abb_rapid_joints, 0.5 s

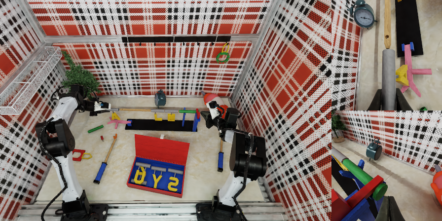R joints -13 104 53 27 -48 -18, 473 -283 152, 76 59 -26, 61 -79 0, 0. L joints 10 128 113 -55 44 106, 511 281 146, 37 -64 -67, -86 4 -51, 19. Camera -124 -61 882, 65 -1 -76, -1 -100 0
T_ROB_R: MoveAbsJ [-12.8,104.4,53.1,27.3,-48.1,-17.5], vmax, fine, tool0;
T_ROB_R: g_MoveTo 0.0;
T_ROB_L: MoveAbsJ [10.3,127.5,112.8,-55.5,43.9,106.2], vmax, fine, tool0;
T_ROB_L: g_MoveTo 18.8;

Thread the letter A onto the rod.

T_ROB_R: g_MoveTo 0.4;
T_ROB_L: MoveAbsJ [9.4,126.4,110.6,-53.2,44.1,105.2], vmax, fine, tool0;
T_ROB_L: g_MoveTo 13.3;
